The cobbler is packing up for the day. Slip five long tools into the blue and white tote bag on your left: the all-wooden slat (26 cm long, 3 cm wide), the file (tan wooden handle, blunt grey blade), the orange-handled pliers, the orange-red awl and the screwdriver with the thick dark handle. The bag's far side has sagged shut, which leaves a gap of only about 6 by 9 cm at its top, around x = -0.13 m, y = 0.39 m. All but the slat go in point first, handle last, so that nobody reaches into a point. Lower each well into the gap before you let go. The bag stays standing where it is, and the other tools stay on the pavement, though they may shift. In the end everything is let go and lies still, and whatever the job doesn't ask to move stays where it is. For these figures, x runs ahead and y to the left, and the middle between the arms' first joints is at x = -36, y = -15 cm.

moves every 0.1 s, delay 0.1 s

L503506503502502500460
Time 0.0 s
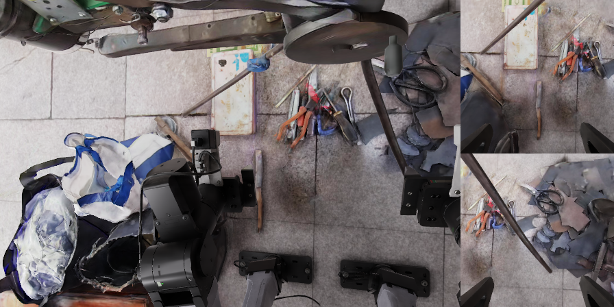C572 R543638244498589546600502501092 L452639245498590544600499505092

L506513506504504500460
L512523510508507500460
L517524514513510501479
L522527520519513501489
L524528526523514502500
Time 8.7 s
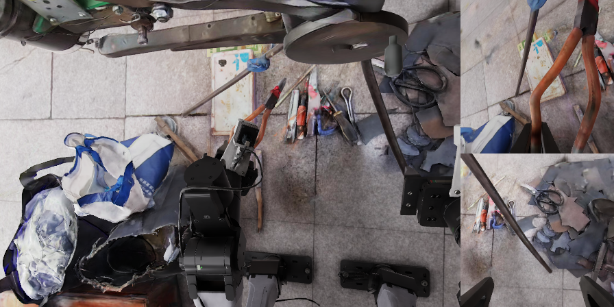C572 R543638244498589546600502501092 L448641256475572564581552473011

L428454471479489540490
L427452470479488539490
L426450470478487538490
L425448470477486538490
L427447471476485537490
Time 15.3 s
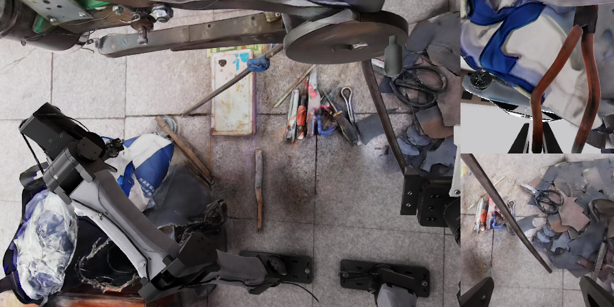C572 R543638244498589546600502501092 L358637243417550476540523411030

L496514495491497499500
L497513495492497499500
L497513495492497499500
L497513495492497499500
L497513495492497499500
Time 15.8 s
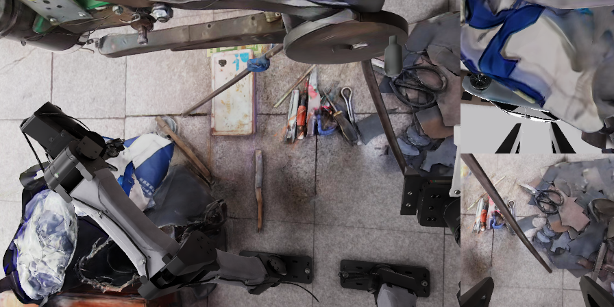C572 R543638244498589546600502501092 L358637243417550475540523411030

L497513495492497499500
L497513495492497499500
L497513494492496499500
L497512495493497499500
L498509496494498499500
L500505496496498499500
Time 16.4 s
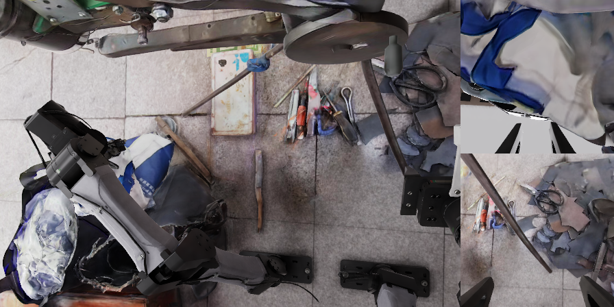C572 R543638244498589546600502501092 L357640243418549472541519411030

L500504496496498499500
L500504497497499499500
L501503496497499499500
L501502496497499499500
L501502496497499499500
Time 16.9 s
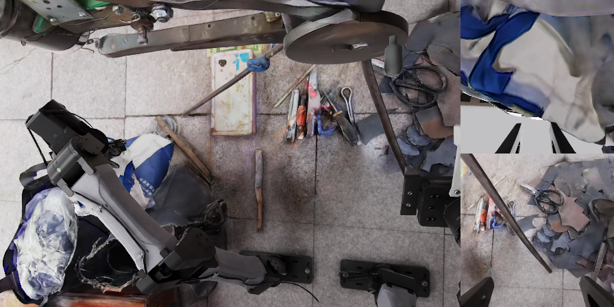C572 R543638244498589546600502501092 L357640243418549472542518411030

L501502496497499500500
L501502496497499500500
L501501496497499500500
L500498496
L500497497
L500497497
L503485497503499504500
L504474497506499508500
L512455498513501514500
L520436498519502519500
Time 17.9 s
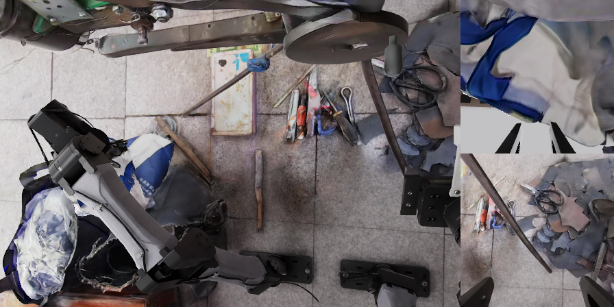C572 R543638244498589546600502501092 L357641243417549472541519411030

L541427499529503521500
L558425504536503521500
L570453505538501512510
L573479506539498503510
L570507504535495494506
